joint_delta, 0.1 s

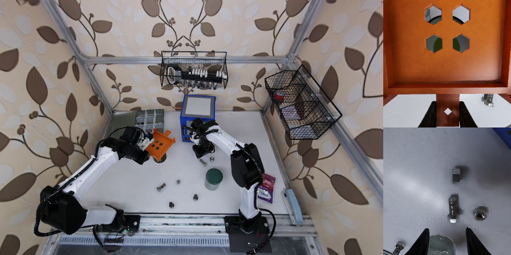R joints 30 113 93 -68 -4 -3, 326 -99 87, 0 9 -100, 56 -83 -7, 45. L joints -19 77 64 -57 4 11, 280 195 146, 30 -19 -93, -52 -85 1, 26. Camera -127 -61 895, 63 2 -78, 1 -100 -2

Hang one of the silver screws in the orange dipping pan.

R510539525482539470499 L503506506478495499474
